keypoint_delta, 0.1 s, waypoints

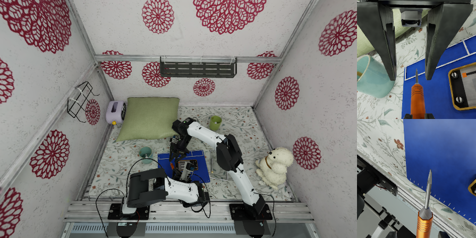R -18 770 365, -46 69 -56, 79 60 10, 36. L -6 773 307, -33 36 87, 81 58 6, 13. Camera 868, 1 75 66, 100 -2 0

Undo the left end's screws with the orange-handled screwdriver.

R571482493493503509497510517 L500487511488511490509527493
